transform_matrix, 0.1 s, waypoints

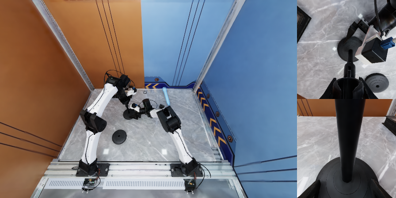R 422 101 28, 1 95 -31, 100 -1 1, 79. L 427 123 182, 15 -5 -99, -77 -63 -8, 36. Camera -56 -62 796, 64 0 -77, 0 -100 0
right matrix: -0.007 1.000 0.014 0.422 0.307 -0.011 0.951 0.101 0.952 0.011 -0.307 0.028; gripper: 0.079
left matrix: 0.620 -0.771 0.147 0.427 -0.773 -0.632 -0.055 0.123 0.135 -0.080 -0.988 0.182; gripper: 0.036

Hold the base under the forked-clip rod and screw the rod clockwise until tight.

right matrix: 0.011 1.000 0.010 0.420 0.331 -0.013 0.944 0.099 0.944 -0.007 -0.331 0.014
left matrix: 0.413 -0.897 0.157 0.427 -0.903 -0.426 -0.060 0.122 0.120 -0.117 -0.986 0.185
